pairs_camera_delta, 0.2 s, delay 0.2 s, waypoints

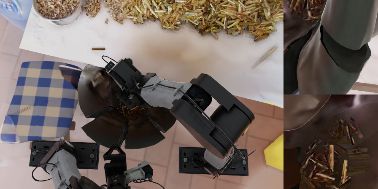R -45 -13 916, -24 -1 97, 68 -72 16, 35. L -85 210 900, -7 -52 85, 4 85 52, 91. Camera 854, 0 -23 -97

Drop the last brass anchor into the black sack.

R: position x=-10 y=-29 z=-45 rotation rx=+1.4 ry=-4.3 rz=-9.8 grip=+1 | L: position x=+1 y=-1 z=-1 rotation rx=-0.1 ry=+0.1 rz=-0.1 grip=+1
